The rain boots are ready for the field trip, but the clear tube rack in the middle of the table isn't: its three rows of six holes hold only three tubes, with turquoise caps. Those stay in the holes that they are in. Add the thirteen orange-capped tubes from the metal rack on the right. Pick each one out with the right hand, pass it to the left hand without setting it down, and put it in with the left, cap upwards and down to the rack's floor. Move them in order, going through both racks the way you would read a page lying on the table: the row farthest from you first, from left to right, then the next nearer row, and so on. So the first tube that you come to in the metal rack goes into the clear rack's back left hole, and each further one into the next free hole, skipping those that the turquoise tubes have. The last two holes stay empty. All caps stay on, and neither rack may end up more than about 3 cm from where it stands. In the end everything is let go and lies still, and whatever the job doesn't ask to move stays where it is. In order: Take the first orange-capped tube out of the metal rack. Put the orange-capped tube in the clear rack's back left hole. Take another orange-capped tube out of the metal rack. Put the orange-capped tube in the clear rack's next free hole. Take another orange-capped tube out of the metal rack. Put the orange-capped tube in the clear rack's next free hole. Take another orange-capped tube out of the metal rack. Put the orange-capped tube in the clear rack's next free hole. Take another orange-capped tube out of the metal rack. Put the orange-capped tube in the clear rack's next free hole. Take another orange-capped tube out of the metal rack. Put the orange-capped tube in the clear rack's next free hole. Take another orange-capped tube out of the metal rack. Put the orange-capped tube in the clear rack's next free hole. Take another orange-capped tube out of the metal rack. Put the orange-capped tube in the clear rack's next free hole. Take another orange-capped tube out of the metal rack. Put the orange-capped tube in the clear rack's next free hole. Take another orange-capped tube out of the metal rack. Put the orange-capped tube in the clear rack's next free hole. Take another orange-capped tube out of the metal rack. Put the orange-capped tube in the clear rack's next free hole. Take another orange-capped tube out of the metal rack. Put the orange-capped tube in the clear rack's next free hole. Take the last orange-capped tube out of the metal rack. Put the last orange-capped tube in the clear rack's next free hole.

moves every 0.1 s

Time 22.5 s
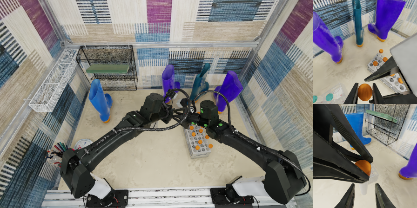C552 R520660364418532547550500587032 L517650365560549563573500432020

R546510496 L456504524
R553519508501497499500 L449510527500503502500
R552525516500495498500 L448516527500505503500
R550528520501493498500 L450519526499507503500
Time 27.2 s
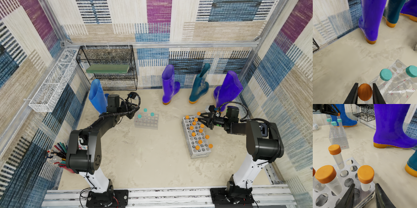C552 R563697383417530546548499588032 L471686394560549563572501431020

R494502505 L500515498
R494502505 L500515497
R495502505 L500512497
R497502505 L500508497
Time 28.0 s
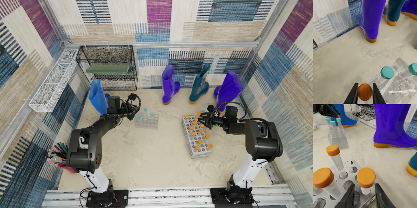C552 R561698384417531546549500587032 L471689394560549563572501431020

R498500503 L500505498
R499498503 L500503499
R500497503
R500497502
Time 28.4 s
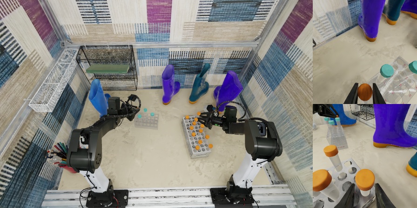C552 R561698384417531547549499587032 L471690394560549563572501431020

hold
hold
hold
R500500499500499500494 L500500500499500500514
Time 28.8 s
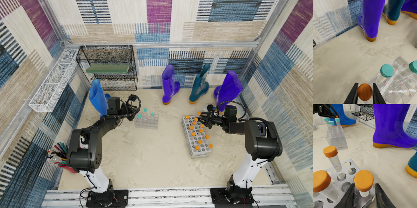C552 R561697385417531547549499587031 L471690394560549563572501431023

R500500499500499500494 L500500500499500500511
R500500499500499500488 L500499499498500500505
R500500499499499500488 L500498498
R500501498499499500488 L499486496
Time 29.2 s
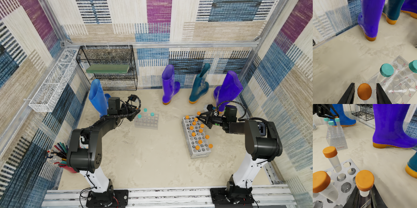C552 R561697385417532547549499587016 L471690393560550562572500431031

R500502498499499500490 L498473494497500500500
R500494497498500500491 L504455488
R500487496497500500492 L511438483501499500500
R501469495496500500495 L524437473
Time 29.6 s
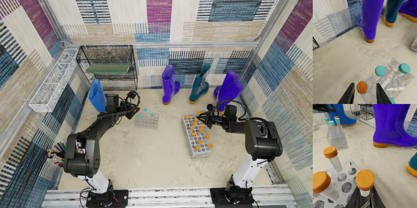C552 R561697385417533546549502587014 L471680391560551562572499431031

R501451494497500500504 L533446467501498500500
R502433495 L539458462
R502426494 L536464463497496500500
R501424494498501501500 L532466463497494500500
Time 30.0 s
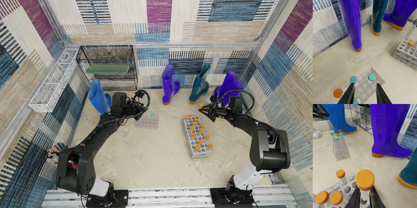C552 R561676385417532546549499587011 L485667379562550561570500428031

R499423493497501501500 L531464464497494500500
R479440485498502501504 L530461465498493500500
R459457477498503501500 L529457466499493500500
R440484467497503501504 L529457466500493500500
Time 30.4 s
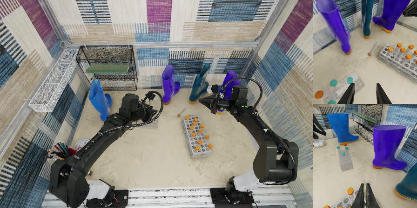C552 R552656381416531546547496588003 L499657367562551560569500428031

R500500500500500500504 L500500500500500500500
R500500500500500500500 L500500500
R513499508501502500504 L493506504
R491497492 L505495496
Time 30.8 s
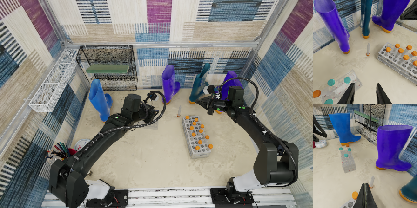C552 R550657381416531545547498588000 L499658367562552559570499428031

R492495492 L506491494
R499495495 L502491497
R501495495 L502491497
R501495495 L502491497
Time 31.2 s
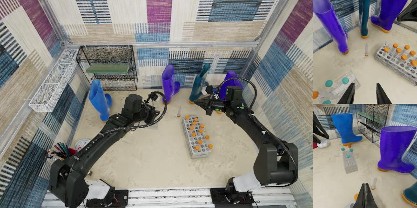C552 R549656380416531544546498589000 L500658366562552558569499428031

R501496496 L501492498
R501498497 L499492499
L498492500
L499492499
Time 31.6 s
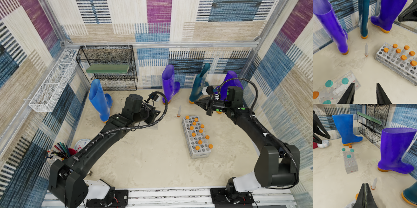C552 R549656379416531544546497589000 L500657366562551559569500428031

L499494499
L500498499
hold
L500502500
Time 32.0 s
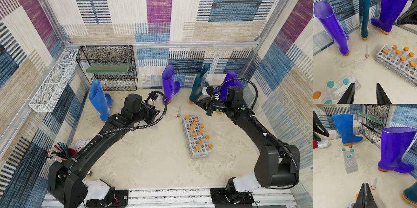C552 R549656379416531544546497589000 L500655366562551560569500428031

L500502500
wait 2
R497505504497506496536
R495510506494511492536
R492517511490519487522
R491521514487525484500
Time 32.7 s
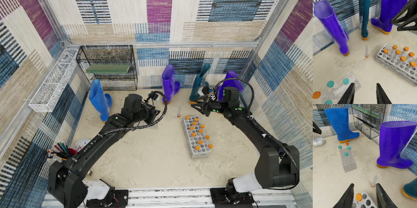C552 R546659380422539549553498585035 L500655366562551560569500428031

R493523518484530482500
R497522521484533482500
R501524523482535482500
R503532524479536483500
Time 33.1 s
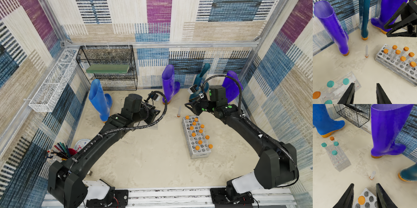C552 R540663384443557560572499569035 L500655366562551560569500428031

R504539522476536483500
R504540519475536484500
R504545518476535486500
R503550517476533488500
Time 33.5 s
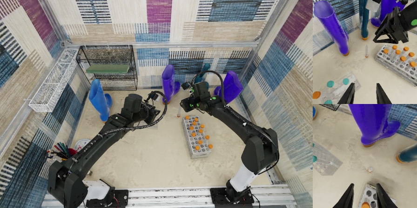C552 R536673391469576557589503545035 L500655366562551560569500428031

R506550512482525490500
R508545508488518492500
R509532503494511494500
R505521504497507496500
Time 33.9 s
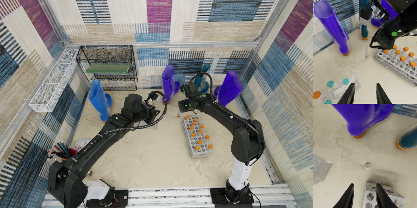C552 R538684394481583552595503530035 L500655366562551560569500428031

R503518503498504497500
R501516503498502497500
R501514503498502497500
R501513503499501497500
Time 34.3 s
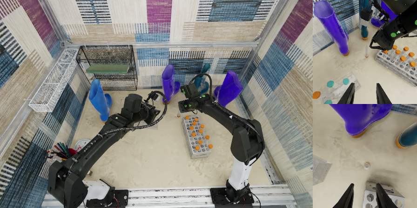C552 R538685394482584552596503528035 L500655366562551560569500428031

R501513503499501497500
R501512503499501497500
R501511502499501497500
R501507501
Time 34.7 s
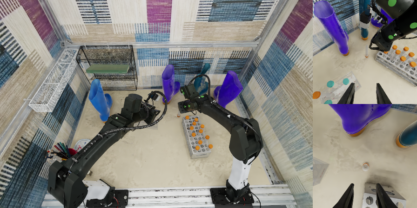C552 R538688395484585551596501528035 L500655366562551560569500428031

R500502500
hold
hold
hold
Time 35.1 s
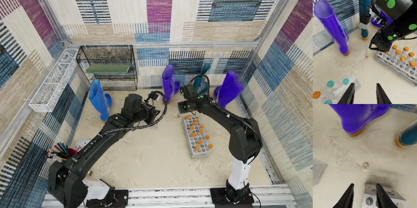C552 R538688395485585551596500527035 L500655366562551560569500428031

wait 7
R499504504
R497508508
R496514512
R495519514
R496513512
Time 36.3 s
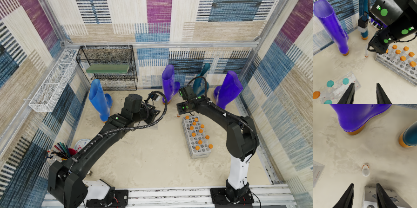C552 R537694396486586550596500527035 L500656366562551560569500428031

R497508513
R497504513
R497505514
R498504512
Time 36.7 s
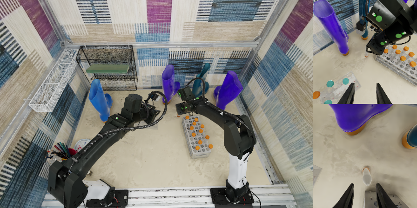C552 R536697398486585550596500527035 L500656366562551560569500428031

R499503511
R498501511
R498502512
R498502510
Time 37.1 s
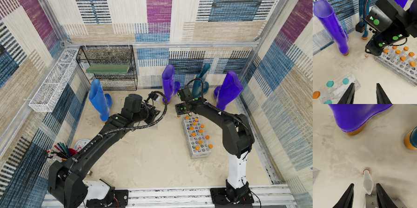C552 R536699399486585550596500527035 L500656366562551560569500428031

R499502510
R499500509
R499499509
R500499508
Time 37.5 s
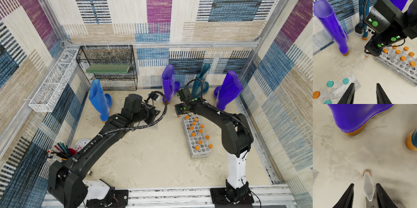C552 R535700400486585550596500527035 L500656366562551560569500428031

R500498507
R500498507
R500497507
R500497506
R501497506
R501498504
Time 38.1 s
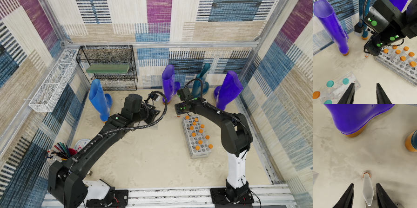C552 R536700401485585551596500527035 L500656366562551560569500428031

R500499502
hold
hold
hold
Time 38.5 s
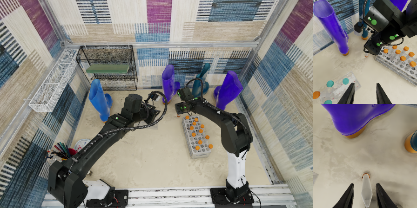C552 R536700402485585551596501528035 L500656366562551560569500428031

hold
R499499500499500499494
R499499500499500499494
R500500499499500499488
R503503497499500499488
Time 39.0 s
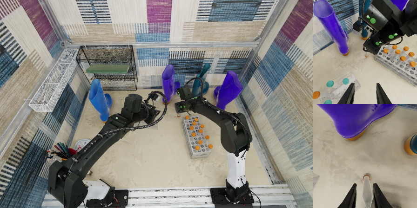C552 R535699403484584552596501528023 L500656366562551560569500428031

R503503496498500499488
R502503496499500499489
R502503496499500499490
R502503497499500499492
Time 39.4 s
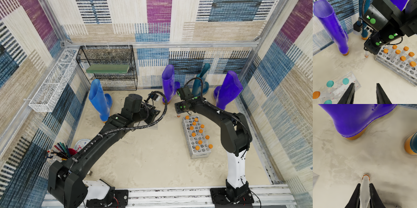C552 R535699402485584551596501528013 L500656366562551560569500428031

R503502498499500499492
R502502497499500499495
R502502497499500500504
R501502497
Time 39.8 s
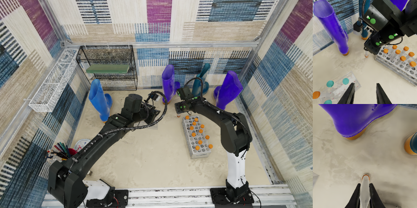C552 R535699402485584552596500528013 L500656366562551560569500428031

R501502497
R501502497
R501502497
R501502497
